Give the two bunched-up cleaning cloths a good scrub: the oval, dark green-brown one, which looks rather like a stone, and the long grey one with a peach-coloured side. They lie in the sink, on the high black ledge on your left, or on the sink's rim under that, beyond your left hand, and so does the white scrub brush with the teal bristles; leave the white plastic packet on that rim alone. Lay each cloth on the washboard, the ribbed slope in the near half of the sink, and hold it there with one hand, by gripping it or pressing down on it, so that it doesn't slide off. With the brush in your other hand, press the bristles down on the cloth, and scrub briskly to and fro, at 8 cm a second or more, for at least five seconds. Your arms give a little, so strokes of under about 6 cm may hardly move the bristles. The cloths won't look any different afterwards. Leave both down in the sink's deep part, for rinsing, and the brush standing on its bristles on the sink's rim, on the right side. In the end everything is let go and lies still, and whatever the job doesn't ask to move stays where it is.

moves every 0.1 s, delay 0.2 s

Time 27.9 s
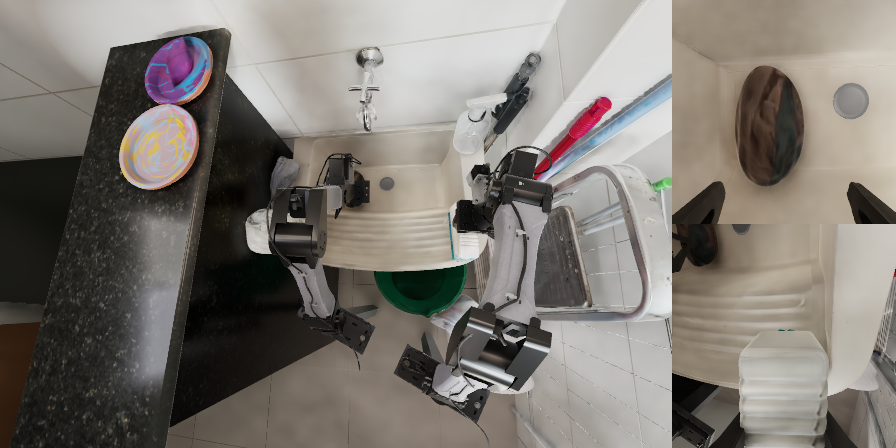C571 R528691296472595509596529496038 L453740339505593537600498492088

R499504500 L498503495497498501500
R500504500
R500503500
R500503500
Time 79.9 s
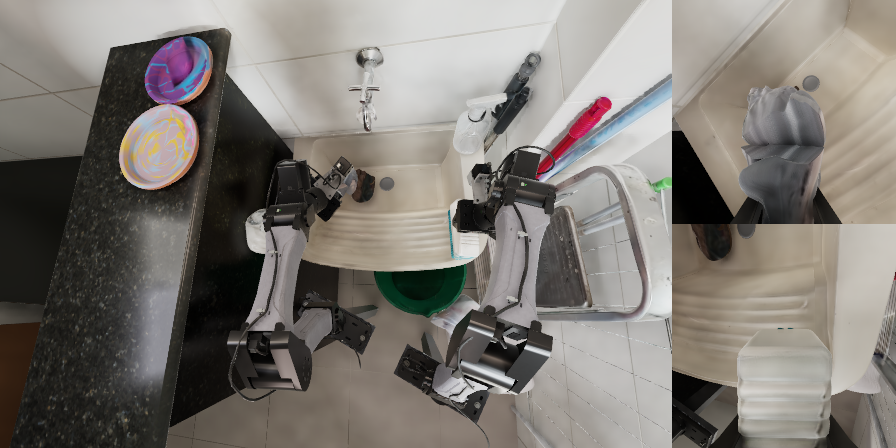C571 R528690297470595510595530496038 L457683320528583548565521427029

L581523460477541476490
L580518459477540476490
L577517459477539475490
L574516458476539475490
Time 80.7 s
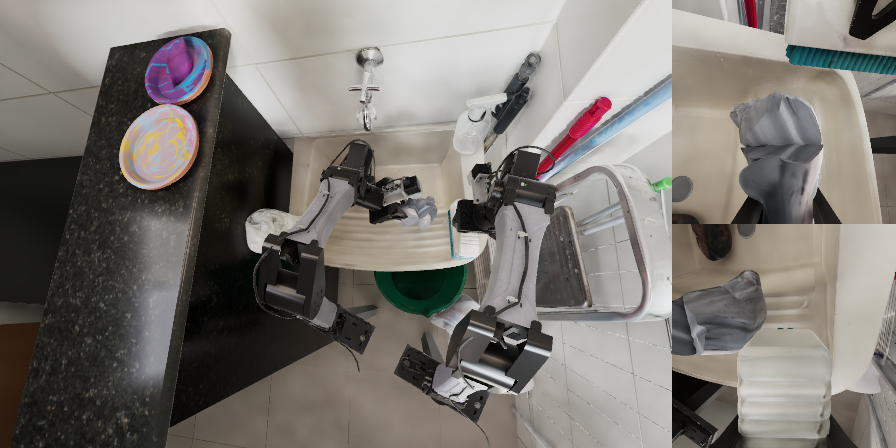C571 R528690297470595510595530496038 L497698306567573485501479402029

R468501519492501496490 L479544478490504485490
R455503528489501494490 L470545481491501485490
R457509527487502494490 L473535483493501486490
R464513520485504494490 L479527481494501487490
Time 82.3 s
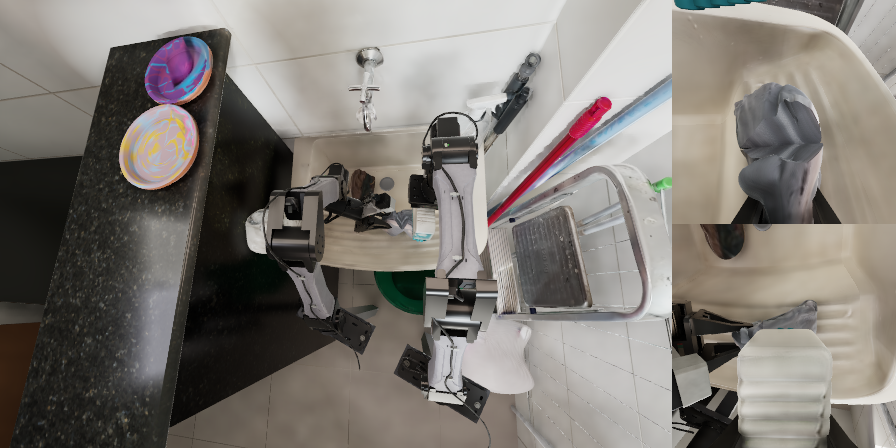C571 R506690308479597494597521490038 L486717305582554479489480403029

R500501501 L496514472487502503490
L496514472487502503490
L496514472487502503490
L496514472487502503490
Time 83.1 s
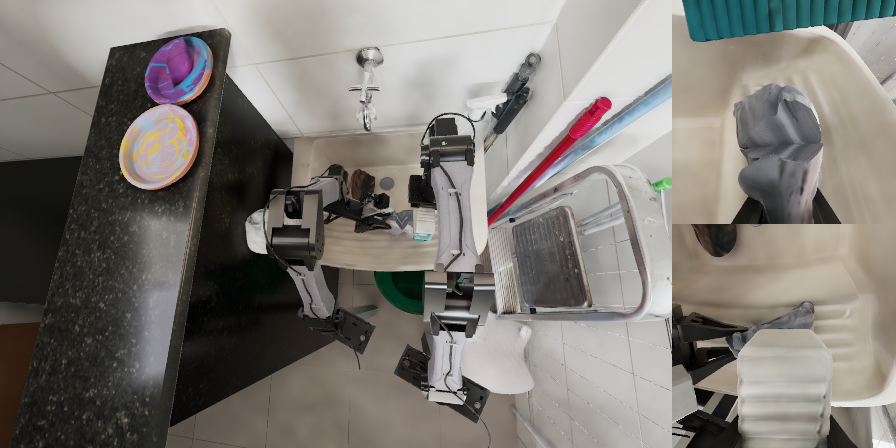C571 R506691309480598492598519490038 L486717305583552479488480403029

L495513474487502504490
L495513474488502504490
L494512474488502505490
L494513474488502505490
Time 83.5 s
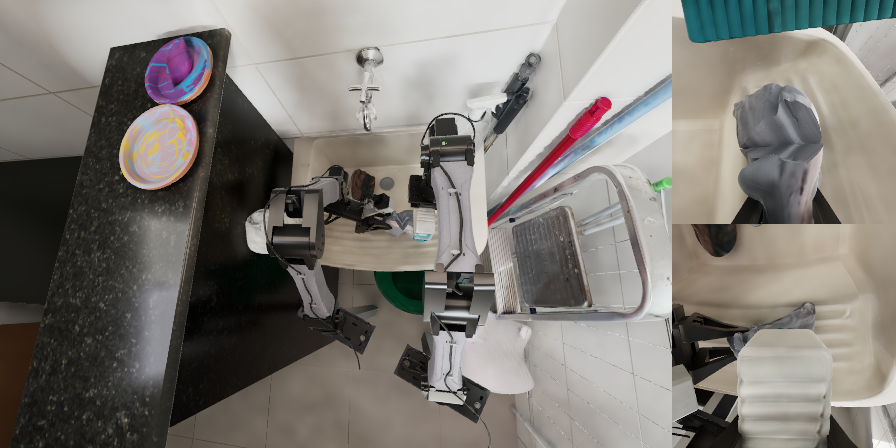C571 R506691309480598492598519490038 L486717305583551479488480403029

R493500505 L494513474488502505490
R487501509 L494513474488502505490
R480508513 L494512474488502505490
R477516512 L494513474488502505490
R484522506 L494512474488502505490
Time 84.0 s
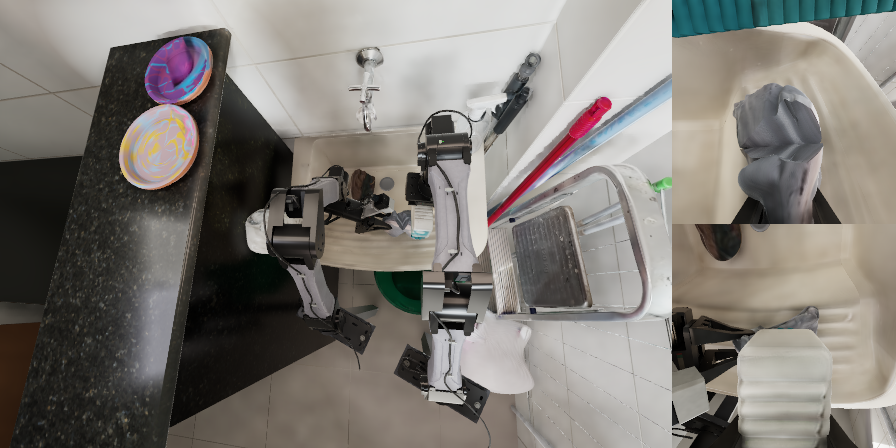C571 R503690311480598494598519492038 L486717305583551479488480403029

R492523502 L494513474488502505490
R499519501 L494512474488502505490
R500519501 L494512474488502505490
R501512504503502501490 L494512474488502505490
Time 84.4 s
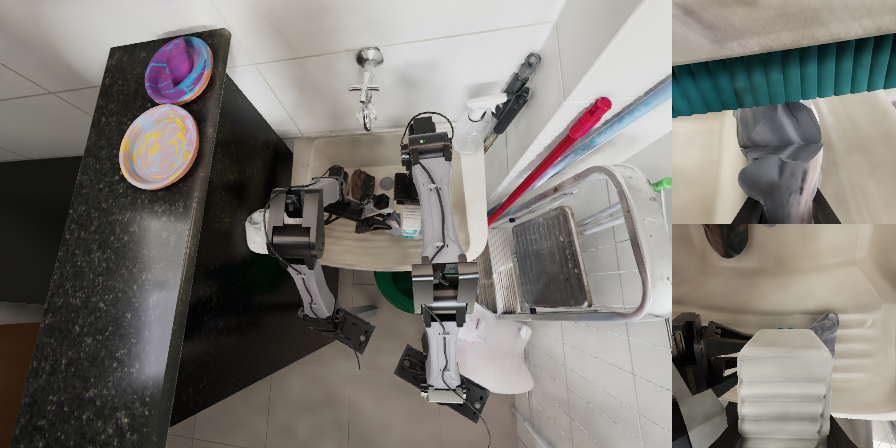C571 R498696311481598489598518492038 L486717305583551479488480403029

R501507506505502501490 L494512475487502505490
R501503507505502501490 L494512475487502505490
R501500506504501501490 L494512474487502505490
R501497506505501501490 L494512474487502505490
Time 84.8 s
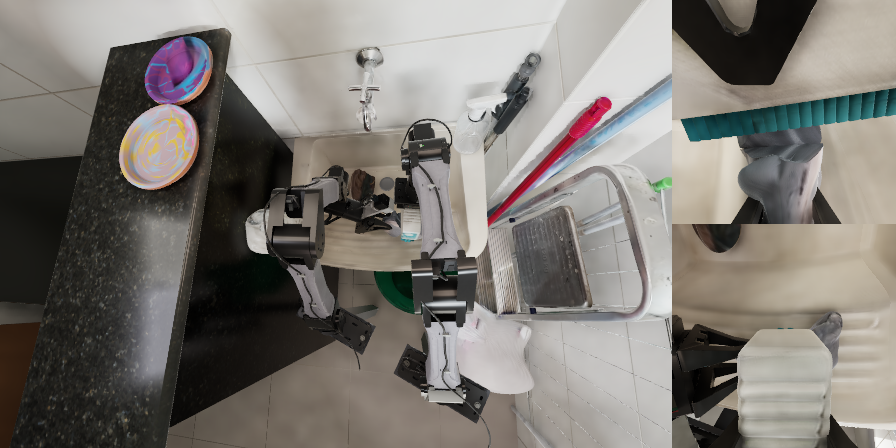C571 R498701310481597488598518491038 L486717305584551479488480403029

R501497506504501501490 L494512474487502505490
R501497506504501501490 L494512474487502505490
R500496504504501501490 L494512474487502505490
R500496503503501501490 L494512474487501505490
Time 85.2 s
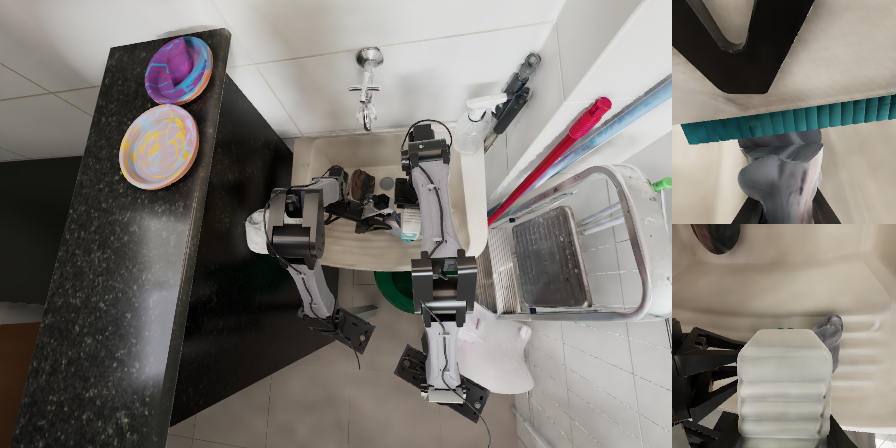C571 R498701311481598489598518491038 L487717305584551479488480403029

R500495501 L494512474487501505490
R500492502 L494512474487502506490
R500493501 L494512475488502506490
R500496500 L494512475487501505490
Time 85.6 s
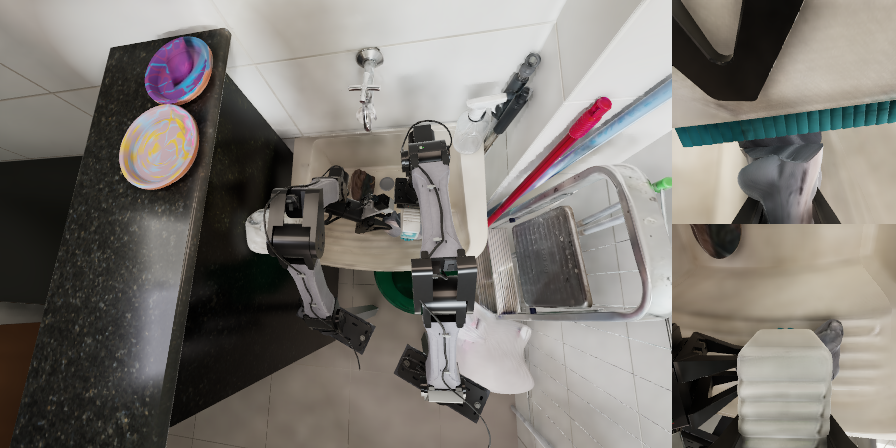C571 R498701311481598491598518491038 L487717305584551479488480403029

L494512475487501506490
L494512474487502506490
R500504499 L494512475487502506490
R500507498 L494512475487501506490
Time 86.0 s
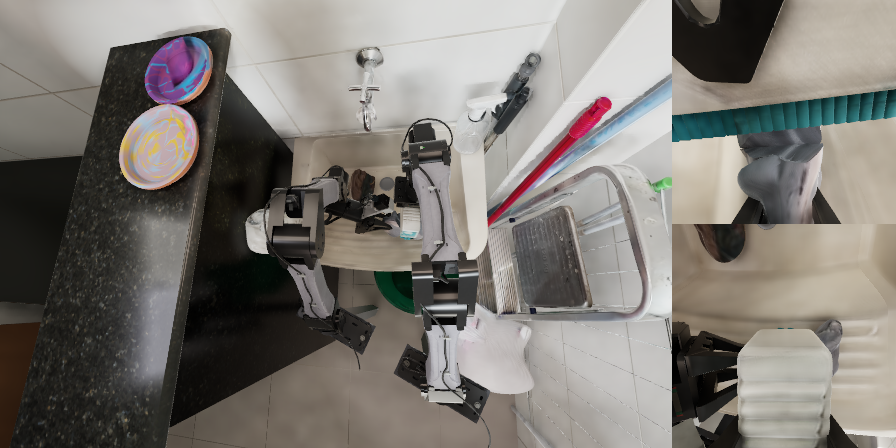C571 R498700312480598493598519491038 L487717305584551479488480403029

R500508498 L494512475487501506490
R500508498 L494512475487502506490
R500507500 L494512475487502506490
R500506500 L494512475487502506490
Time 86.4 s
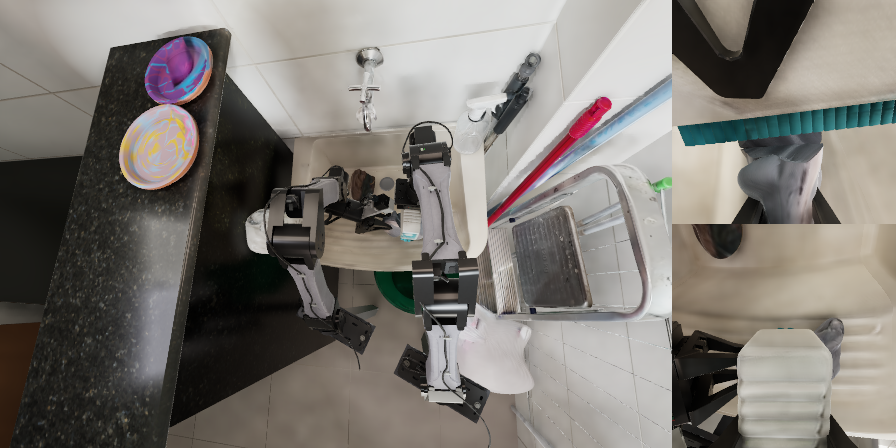C571 R498702310480598491598519490038 L487717305584551479488480403028

R500507500 L494512475487501506490
R500509498 L494512475487501506490
R500510497 L494512475487502506490
R501511495 L494512475487502506490
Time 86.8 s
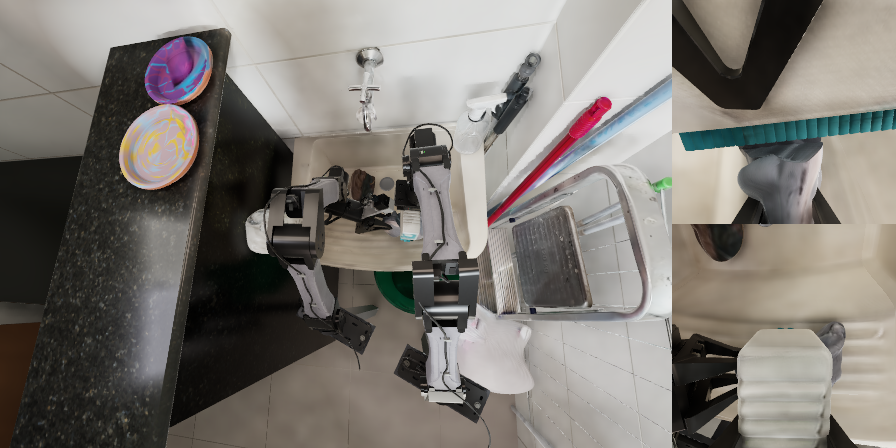C571 R498703311479598493598520491038 L487717305584551479488480403028

R501512493 L494512475487502506490
R501512492497500499490 L494512475487502506490
R501514491496499499490 L494512475487502506490
R501517490495499499490 L494512475487501506490
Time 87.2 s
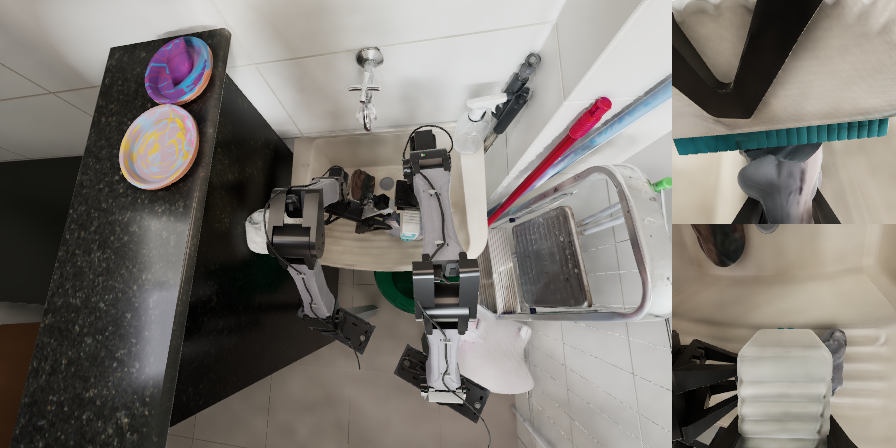C571 R498704312479598496597521491038 L487717305584551479488480403028

R501518489495499498490 L494512475487502506490
R502519488494499498490 L494512475487502506490
R500500500500500500490 L494512475487502506490
L494512475487501506490
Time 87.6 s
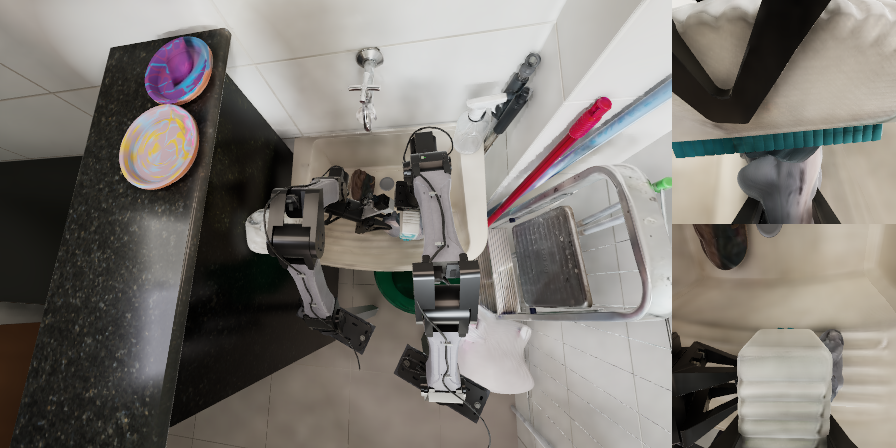C571 R497705312478598498597522492038 L487717305584551479488480403028

L494512475487502506490
L494512475487502506490
L494512475487502506490
L494512475487502506490
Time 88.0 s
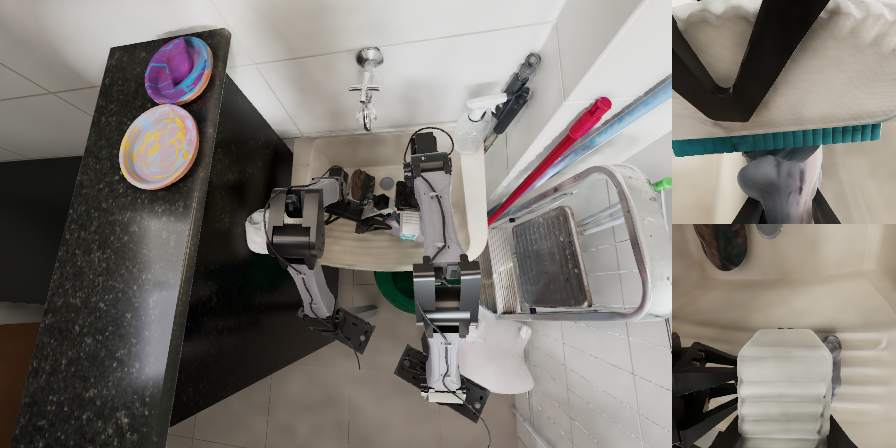C571 R497705312478598499597522491038 L487717305584551479488480403028

R501505504496499499490 L494512475487502506490
R502508509492499498490 L494512475487502506490
R502516522492499498490 L494512475487502506490
R503530526491499498490 L494512475487502506490
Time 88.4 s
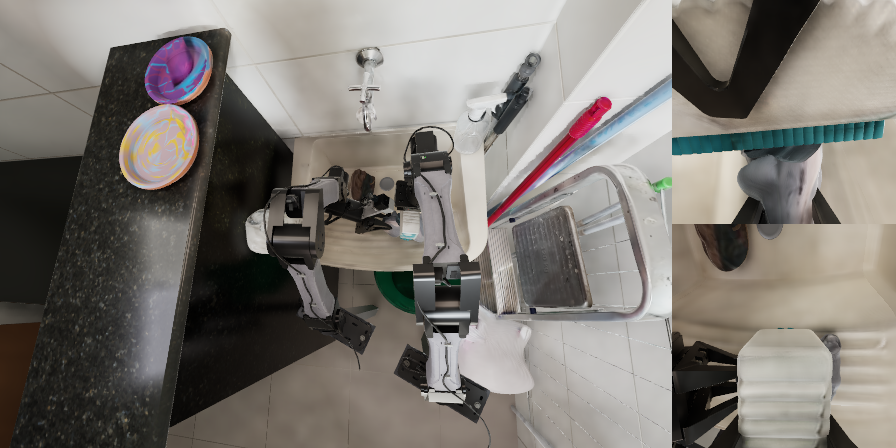C571 R497702314478598500597522492038 L487717305584551479488480403028

R501526485490499498490 L494512475487502506490
R500513445490499498490 L494512475487502506490
R499500428492499498490 L494512475487502506490
R497491435494498499490 L494512475488502505490
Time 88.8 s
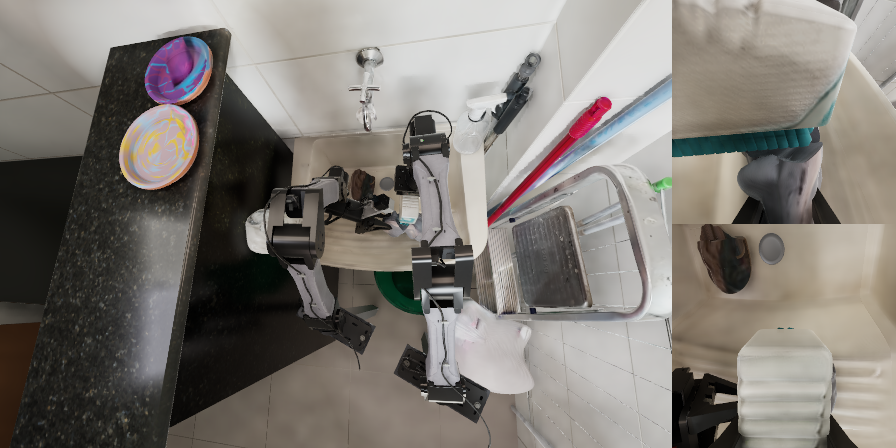C571 R499707317479598497597521490038 L486717305584551480488480403028

R496489459 L495512476488502505490
R496493463 L495511477489502505490
R497505501 L495511477489502505490
R499515539 L495511477489502505490
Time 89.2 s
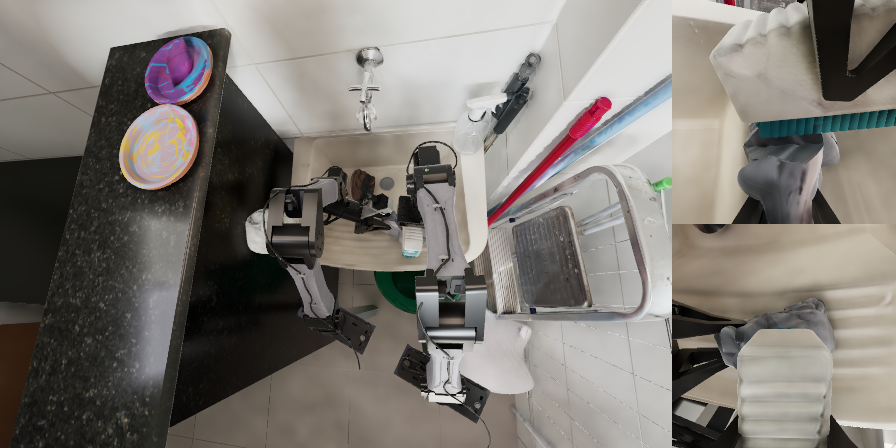C571 R499703299479597491597520489038 L486717305584551479489479403028

R499522559 L495511478489502505490
R500529553 L495511478489502505490
R501529534494499498490 L495511478489502505490
R501526528492498498490 L495511478489502505490
